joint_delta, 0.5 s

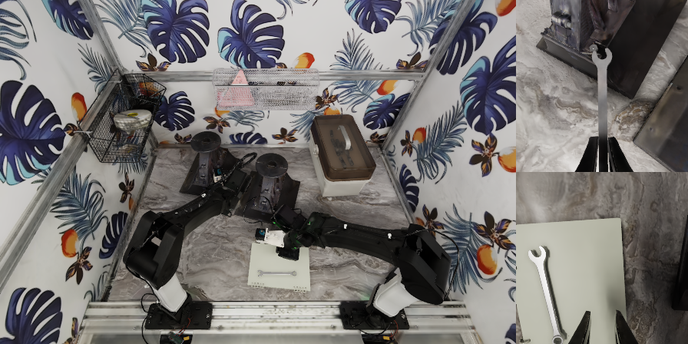R joints 55 92 59 -38 -3 -26, 193 -17 71, 13 30 -94, 98 -18 8, 22. L joints -29 97 66 -38 -31 -42, 366 199 104, 53 29 -80, 35 -93 -11, 8. Camera -131 64 893, 63 0 -78, 0 -100 1

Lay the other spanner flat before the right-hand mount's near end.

R602588613299533510501 L500504495501494503492
